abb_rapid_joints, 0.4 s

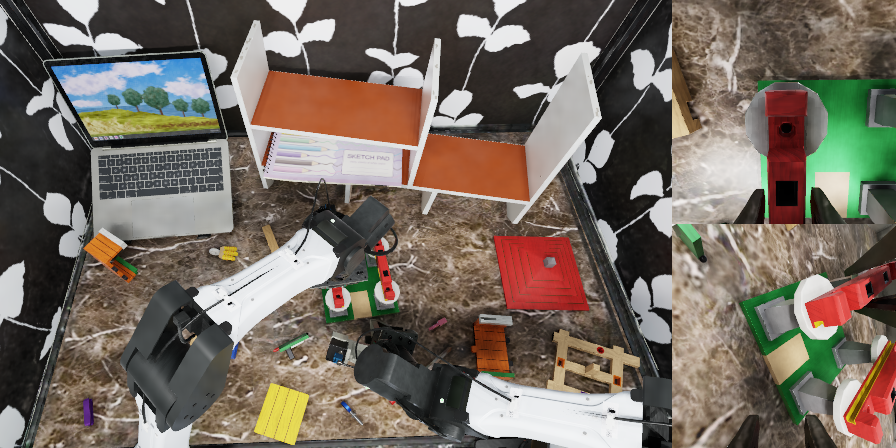R joints 67 84 34 -2 33 -24, 213 -38 69, 70 26 -66, 71 -29 64, 31. L joints -45 117 93 -56 -13 -51, 329 29 83, 27 3 -96, 12 -99 0, 30. Camera 22 40 818, 49 -2 -87, -3 -100 1
T_ROB_R: MoveAbsJ [66.7,83.6,34.0,-2.3,32.6,-24.2], vmax, fine, tool0;
T_ROB_R: g_MoveTo 30.7;
T_ROB_L: MoveAbsJ [-45.3,117.4,92.9,-56.4,-12.7,-50.6], vmax, fine, tool0;
T_ROB_L: g_MoveTo 30.4;

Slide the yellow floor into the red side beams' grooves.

T_ROB_R: MoveAbsJ [69.9,80.7,33.0,-11.1,35.8,-17.2], vmax, fine, tool0;
T_ROB_R: g_MoveTo 31.0;
T_ROB_L: MoveAbsJ [-45.5,116.9,93.8,-58.4,-12.7,-50.8], vmax, fine, tool0;
T_ROB_L: g_MoveTo 30.8;
